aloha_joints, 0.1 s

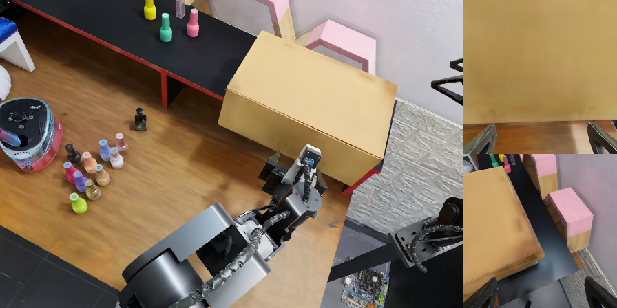R joints -21 56 64 -54 -34 -32, 272 -404 394, 73 32 -60, 41 -91 1, 88. L joints -72 126 64 46 -27 -6, 243 -108 199, 69 -68 -25, -70 -71 -2, 93. Camera 17 247 815, 41 -31 -86, -35 -92 17
[-1.265, 2.196, 1.117, 0.801, -0.472, -0.112, 0.99, -0.364, 0.983, 1.120, -0.950, -0.593, -0.554, 0.94]

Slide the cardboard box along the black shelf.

[-1.243, 2.236, 1.214, 0.769, -0.463, -0.103, 0.99, -0.354, 1.023, 1.205, -1.087, -0.534, -0.560, 1.00]
